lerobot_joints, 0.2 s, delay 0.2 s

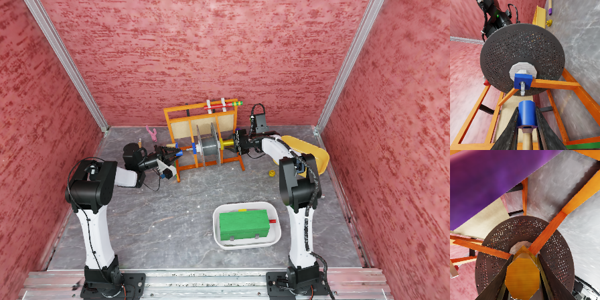R joints 12 125 98 -19 -43 90, 515 -76 134, 34 77 -54, -71 -16 -68, 34. L joints -4 123 59 58 61 87, 471 131 129, 43 -90 -6, -16 -1 -99, 24. Camera -131 -60 883, 63 -1 -77, -1 -100 0
{"right_j1.pos": 11.9, "right_j2.pos": 125.2, "right_j3.pos": 97.6, "right_j4.pos": -19.3, "right_j5.pos": -43.5, "right_j6.pos": 90.1, "right_grip.pos": 37, "left_j1.pos": -3.7, "left_j2.pos": 123.0, "left_j3.pos": 58.8, "left_j4.pos": 58.1, "left_j5.pos": 60.7, "left_j6.pos": 87.3, "left_grip.pos": 25}

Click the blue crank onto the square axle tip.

{"right_j1.pos": 11.9, "right_j2.pos": 125.2, "right_j3.pos": 97.6, "right_j4.pos": -19.3, "right_j5.pos": -43.5, "right_j6.pos": 90.1, "right_grip.pos": 37, "left_j1.pos": -3.8, "left_j2.pos": 123.9, "left_j3.pos": 58.5, "left_j4.pos": 60.9, "left_j5.pos": 59.1, "left_j6.pos": 86.8, "left_grip.pos": 12}
